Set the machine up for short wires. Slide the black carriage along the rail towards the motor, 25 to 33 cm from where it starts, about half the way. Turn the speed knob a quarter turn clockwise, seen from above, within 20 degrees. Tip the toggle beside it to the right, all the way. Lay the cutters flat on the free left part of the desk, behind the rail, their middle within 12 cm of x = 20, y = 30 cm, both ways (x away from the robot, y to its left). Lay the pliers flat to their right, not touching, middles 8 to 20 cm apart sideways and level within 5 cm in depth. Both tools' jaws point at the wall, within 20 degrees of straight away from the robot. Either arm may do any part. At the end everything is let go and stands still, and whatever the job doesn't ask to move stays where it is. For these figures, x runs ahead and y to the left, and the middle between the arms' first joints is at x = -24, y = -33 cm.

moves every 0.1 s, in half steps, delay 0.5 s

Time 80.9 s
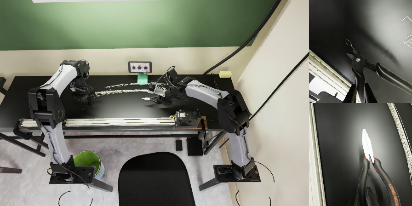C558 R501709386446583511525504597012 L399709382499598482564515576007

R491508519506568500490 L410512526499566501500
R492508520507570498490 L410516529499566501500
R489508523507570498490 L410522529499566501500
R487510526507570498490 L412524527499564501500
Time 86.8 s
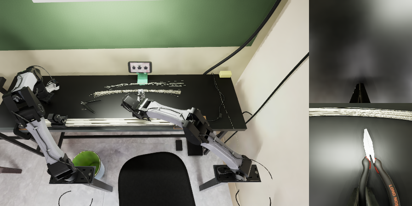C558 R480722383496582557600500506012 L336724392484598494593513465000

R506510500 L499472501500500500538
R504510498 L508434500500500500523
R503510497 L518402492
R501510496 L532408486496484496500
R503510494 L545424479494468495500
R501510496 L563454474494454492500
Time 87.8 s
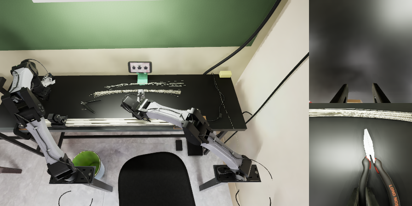C558 R480722383497581558600500506012 L334713396481598498594518470037

R501510496 L577472476503436494500
R501510496 L578470477503436494500
R501510496 L579460480505436494500
R501510496 L577452485508436497500
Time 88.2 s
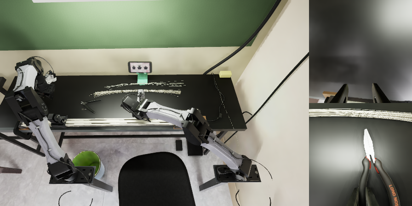C558 R480722383497581558600499506012 L342712396483598495598516490037

R501510496 L576452480507434496500
R501508496 L576454480507434496500
R501508496 L574456479506434497500
R501508496 L574458479504434496500
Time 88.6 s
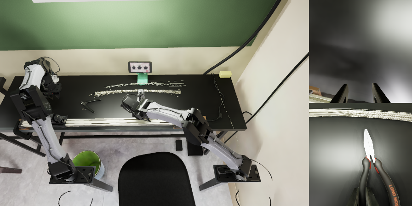C558 R480722383497581558600499506012 L351715396487599491597515517037

R501508496 L574456482506436497500
R501508496 L574456479506436497500
R501508496 L573456478506436497500
R501508496 L571456479507434496500
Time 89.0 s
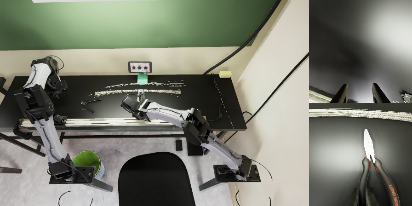C558 R480722383497581558600499506012 L361714397490599492587513548037

R501508496 L570456483507434496500
R501508496 L569458485508434497500
R501508496 L569460488508434497500
R503508497 L569460488508436497500
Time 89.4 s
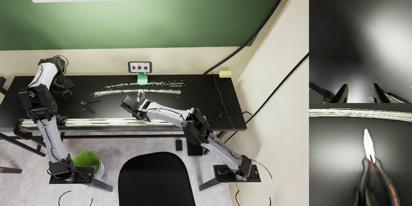C558 R480722383497581558600499506012 L370714397492599491570512570037

R503506497 L566460493510436498500
R503506497 L563460494511438500500
R503506497 L561460494511438500500
R503506497 L556460492510442498500
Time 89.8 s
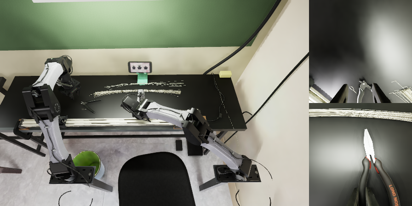C558 R480722383497581558600499506012 L380714395496600491548510587037

R503506497 L551460495510446498500
R503506497 L535462492510460498500
R503506497 L529466489508462497500
R503506497 L527468489507464498500
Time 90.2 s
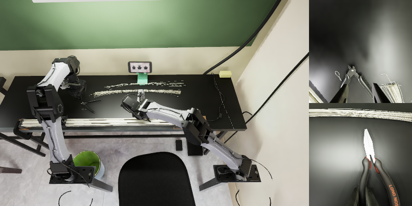C558 R480722383497581558600499506012 L388714396497600492526508596037

R503506497 L522466491507472498500
R503506497 L524470489507474498500
R503506497 L521474487507474498500
R503506497 L516472485507478498500
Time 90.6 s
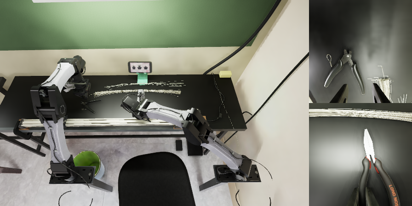C558 R480722383497581558600499506012 L394714396498600494504506600037

R503506497 L515472490507480498500
R503506497 L514470491508480500500
R503506497 L514472491507480498500
R503508497 L511474488507482498500
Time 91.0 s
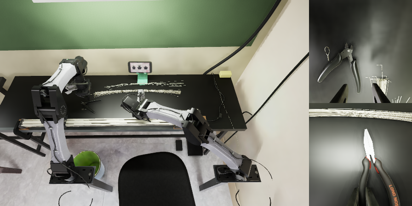C558 R480722383497581558600499506012 L397715396499600495489505599037

R503506497 L510470490507486498500
R503506497 L511468488507490498500
R503506497 L510464490507492498500
R503508497 L510462490504494498500
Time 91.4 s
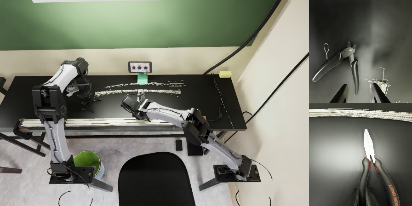C558 R480722383497581558600499506012 L398717395499600496481504598037

R503508497 L511460488504496498500
R503506497 L511460488
R503506497 L511460488
R503506497 L509460487
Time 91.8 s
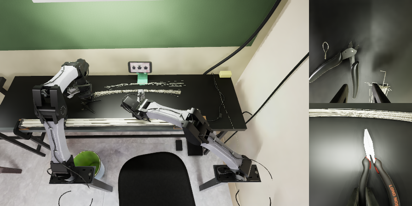C558 R480722383497581558600499506012 L398718396499600497476503597037

R503506497 L509460487
R503506497 L509460487
R503506497 L509460487
R503506497 L509460487
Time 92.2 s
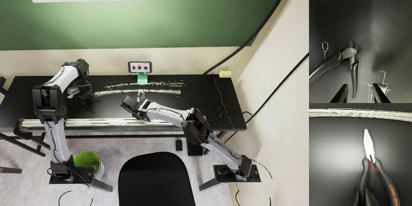C558 R480722383497581558600499506012 L398718396499600497475502597037

R503506497 L509464487
R503506497 L507476487
R503506497 L502494483
R503506497 L501506482492500500500
R503506497 L501506482492500500500
R503506497 L501506482492500500500
R503506497 L501506482492500500500
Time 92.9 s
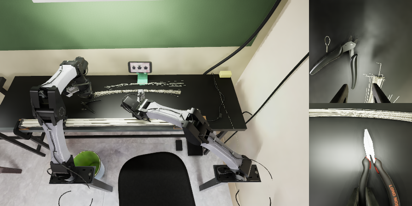C558 R480722383497581558600499506012 L399713397500600503475497597037

R503506497 L501506482492500500500
R503506497 L501506482492500500500
R503506497 L499506483493500499500
R503506497 L500504489
R503506497 L500502494
R503506497
R503506497
R503506497
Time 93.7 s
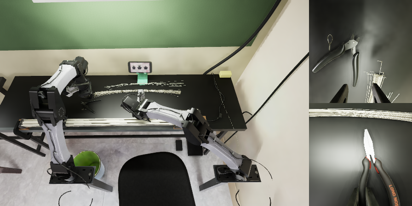C558 R480722383497581558600500506012 L399713395500600501474499597037

R503506497 L499510499
R503506497 L497522497
R503506497 L497536497
R503506497 L499542504
R503506497 L498532517507500501500
R503506497 L499530524510500501500
R503506497 L499530524510500501500
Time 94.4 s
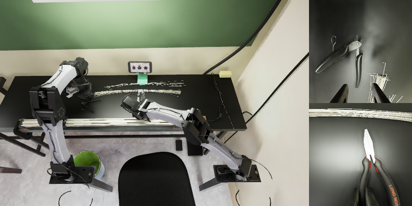C558 R480722383497581558600500506012 L399714394500600499474501597038

R503506497 L501534520508500500500
R503506497 L501528520508500500500
R503506497 L499528521508500500500
R503506497 L501528523508500500500
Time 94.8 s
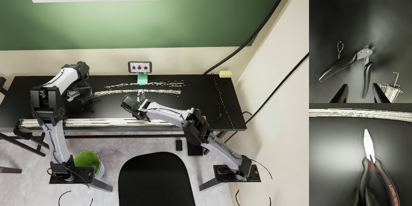C558 R480722383497581558600500506012 L399719391500600496474504597038

R503506497 L499528521507500501500
R503506497 L501528520506500500500
R503506497 L499528518
R503506497 L499526516
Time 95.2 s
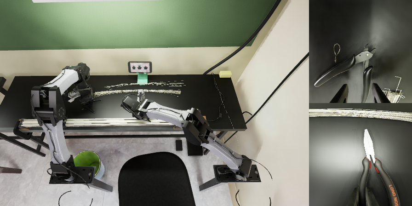C558 R480722383497581558600500506012 L399721391500600496474504597038

R503506497 L501526514
R503506497 L501526514
R503506497 L501524514
R503506497 L501524514
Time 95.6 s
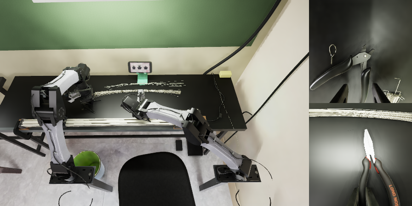C558 R480722383497581558600500506012 L399722392500600498474502597038

R503506497 L501524514
R503506497 L501524514
R503506497 L499526513
R503506497 L499524513
R503506497 L500524511
R503506497 L500524508
R503506497 L499524507
R503506497 L499524507
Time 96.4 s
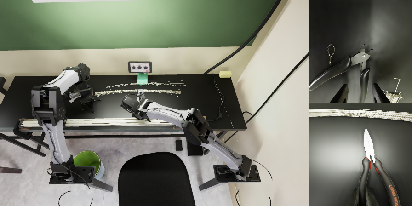C558 R480722383497581558600500506012 L399722392500600499474501597038

R503506497 L499524507
R503506497 L499524507
R503506497 L499524507
R503506497 L500522506
R503506497 L500514503
R503506497 L500510503
R503506497 L500510503
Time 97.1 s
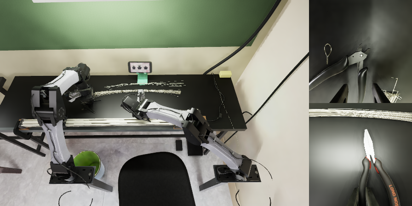C558 R480722383497581558600500506012 L399723393500600500474500597038

R503506497 L500510503
R503506497 L500510503
R503506497 L500510503
R503506497 L500512503
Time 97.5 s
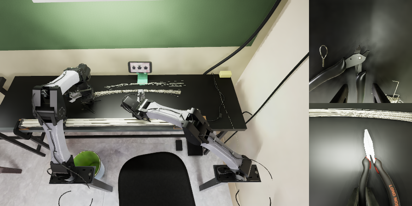C558 R480722383497581558600500506012 L399724393500600499474501597038

R503506497 L500510503
R503506497 L500510503
R503506497 L500510503
R503506497 L500510503
R503506497 L500514503
R503506497 L500518503
R503506497 L500518503
R503506497 L500520503
R503506497 L500520503
R503506497 L500520503
R503506497 L500520503
R503506497 L499520501
R503506497 L499520501
R503506497 L499520501
R503506497 L499520501
R503506497 L499520501
R503506497 L499520501
R503506497 L499520501
R503506497 L499520501
R503506497 L499520501
R503506497 L499520501
R503506497 L499520501500500500492
R503506497 L499520501500500500492
R503506497 L500520500499500501484
R503506497 L498520496497500500484
R503506497 L500518492494500500484
R503506497 L501520490494500500488
R503506497 L500520489494500500491
R503506497 L501520487493500502491
R503506497 L501520487493500502495
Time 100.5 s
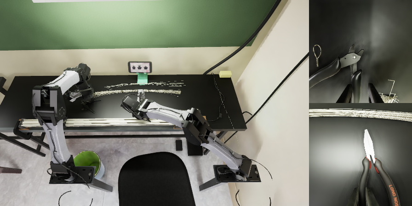C558 R480722383497581558600500506012 L399724395500600502474498597018

R503506497 L499520486494500500495
R503506497 L499506486494500500495
R503506497 L501492487493500502490
R503506497 L497458489493502502490
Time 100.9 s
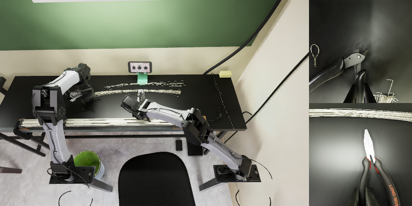C558 R480722383497581558600500506012 L399724395500600503474497597012

R503506497 L494424489494502500490
R503506497 L484398493494510500490
R503506497 L474388495494516500490
R503506497 L460402493494522500490
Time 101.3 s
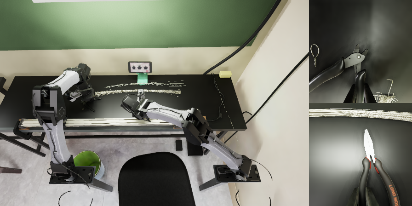C558 R480722383497581558600500506012 L399724395500600503474497597012

R503506497 L443422488492524500490
R503506497 L432462485490524502490
R503506497 L436488487489524500490
R503506497 L453504486489520500490
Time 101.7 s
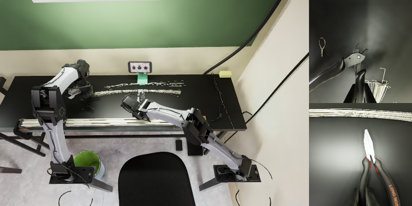C558 R480722383497581558600500506012 L399717397500600502476498597012

R503506497 L461508491492518500490
R503506497 L467500497494516500490
R503506497 L467496500497514500490
R503506497 L470494500499512501490
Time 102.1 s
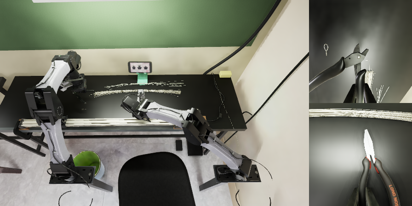C558 R480722383497581558600500506012 L391707399500600503485497599012

R503506497 L473494497499510501490
R503506497 L476496499500508500490
R503506497 L473498502500508500490
R503506497 L473498502500506500490
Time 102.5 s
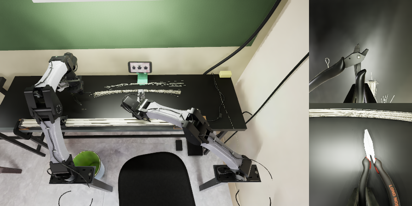C558 R480722383497581558600500506012 L387710399500600500491500600012

R503506497 L476498502
R503506497 L479494505
R503506497 L483492506
R503506497 L483492506
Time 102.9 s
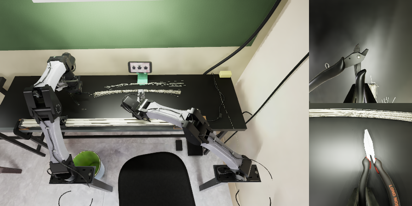C558 R480722383497581558600500506012 L384710399501600500495500600012

R503506497 L486490506
R503506497 L486490506
R503506497 L486490506
R503506497 L486490506
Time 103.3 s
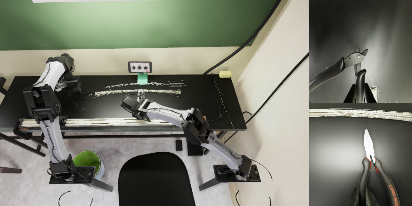C558 R480722383497581558600500506012 L383712399501600499496501600012

R503506497 L486490506
R503506497 L486490506
R503506497 L486490506
R503506497 L492492506
R503506497 L497494503
R503506497
R503506497
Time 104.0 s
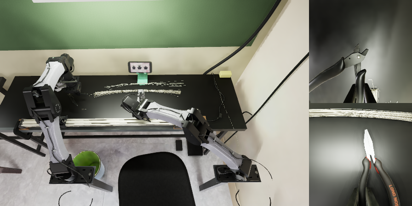C558 R480722383497581558600500506012 L382712399501600499496501600012

R503506497
R503506497
R503506497
R503506497 L501500496
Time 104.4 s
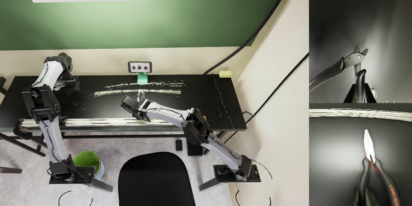C558 R480722383497581558600500506012 L381711400501600500497500600012

R503506497 L501502496
R503506497 L501500496
R503506497 L496502493497506500490
R503506497 L491502492497512500490
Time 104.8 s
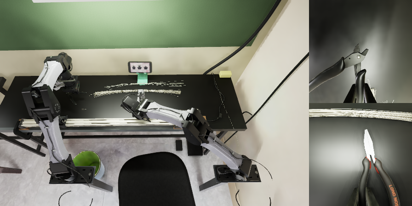C558 R480722383497581558600500506012 L381710400501600501497499600012

R503506497 L476506488497524500490
R503506497 L461508486497534500490
R503506497 L451512482497544500490
R503506497 L447514481497552500490
R503506497 L448518479497558500490
R503506497 L450522478497560500490
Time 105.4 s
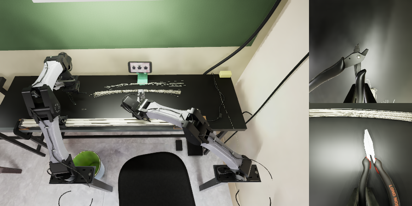C558 R480722383497581558600500506012 L380710400501600501500499600012

R503506497 L450524481497562500490
R503506497 L449522485499562499490
R503506497 L450522489501562499490
R503506497 L452522490501560499490
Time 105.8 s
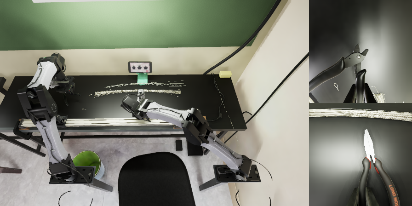C558 R480722383497581558600500506012 L372711399501600501519499598012

R503506497 L454518493503556500490
R503506497 L457516496504554501490
R503506497 L462516497504548501490
R503506497 L465516500504544501490
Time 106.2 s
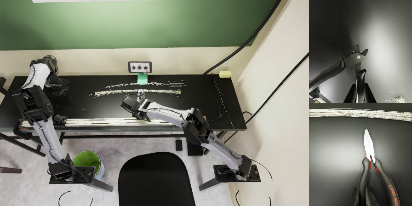C558 R480722383497581558600500506012 L362713396502600498548501588012

R503506497 L460524499504534501490
R503506497 L459530500504526501490
R503506497 L465526503504516501490
R503506497 L470526502504510501490
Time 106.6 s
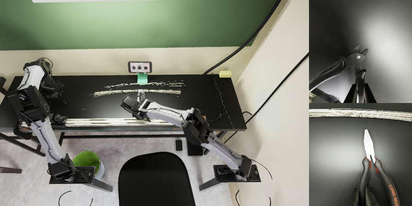C558 R480722383497581558600500506012 L356714394502600497569500573012

R503506497 L476526505504506501490
R503506497 L479526505506504503490
R503506497 L482524505
R503506497 L486526503
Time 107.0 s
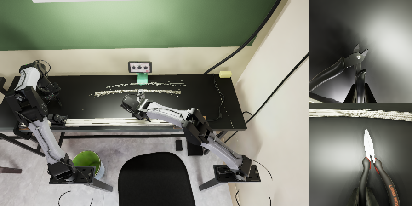C558 R480722383497581558600500506012 L350717393502600497578500563012

R503506497 L490528502
R503506497 L493532502
R503506497 L494530500
R503506497 L496528502
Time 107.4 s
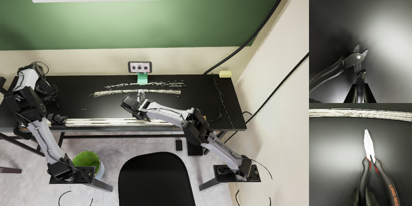C558 R480722383497581558600500506012 L347719393502600498579500561012

R503506497 L496524502
R503506497 L496520502
R503506497 L496518502
R503506497 L497516500
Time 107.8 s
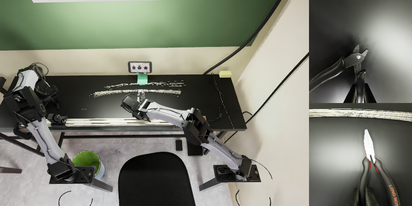C558 R480722383497581558600500506012 L346721393502600498579499561012

R503506497 L497516500
R503506497 L497516500
R503506497 L496516499
R503506497 L497516500
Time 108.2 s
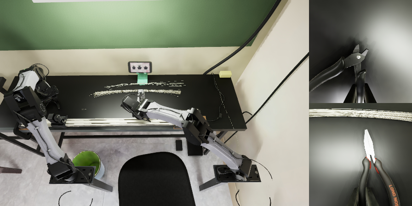C558 R480722383497581558600500506012 L346723393502600499579499561012

R503506497 L497514500
R503506497 L497514500
R503506497 L497514500
R503506497 L497514500
R501506496 L497514500
R503506497 L499512499
R503506497 L499508499
R503506497 L497504500
R503506497 L499504499
R503506497 L500504497
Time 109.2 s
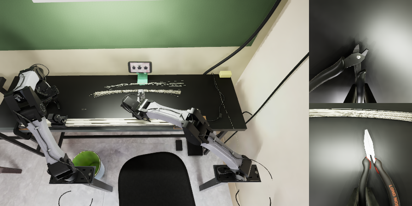C558 R480722383497581558600500506012 L346724393502600499580499561012

R503506497 L500504497
R503506497 L500504497
R503506497 L500504497
R503506497 L500504497
R503506497 L500504497
R503506497 L500504497
R503506497 L500504497
R503506497497500497516 L500504497497500500517
R503506497497500497516 L500504497497500500517
R503506497497500497513 L500504497499500499515
R501506496 L501504501
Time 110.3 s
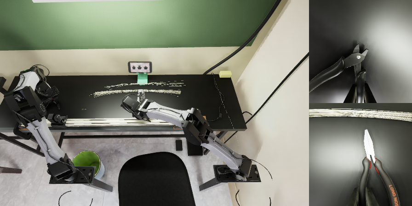C558 R480722383497581558600500506012 L346724393502600499579499561012

R500506497 L503504503
R500504497 L504504501
R500492494 L504494501
R500478494 L504484501
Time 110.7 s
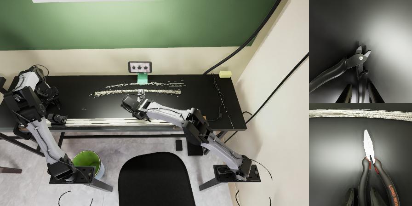C558 R480723383497581558600500505026 L345724393502600499579499561027

R502442486 L503456503
R505406480 L503428503
R528368479496500499500 L504400490501506501500
R549340480492502500500 L506388470500508500500
R546364483 L511410461499508499500
R553350487496502504500 L507408460504514501500
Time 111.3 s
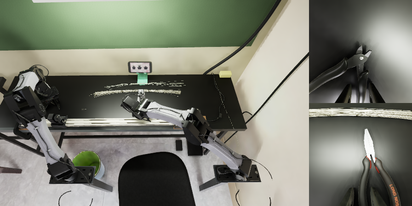C558 R480723382497583556600501505026 L345724393502600499579499561028

R538360500505502510500 L506420473507512504500
R551358501502504510500 L509428467509518503500
R565362498497504509500 L507436463510522504500
R556384495497502506500 L506442470510518504500
